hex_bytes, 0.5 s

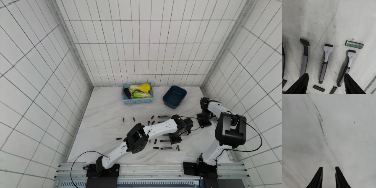R 456 841 400, 14 98 -13, 5 -14 -99, 22. L 213 834 300, 5 100 2, 21 0 -98, 57. Camera 892, -1 76 65, 100 1 0

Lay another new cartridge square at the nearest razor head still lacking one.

800800800800800800C416245D572382E7F959662B
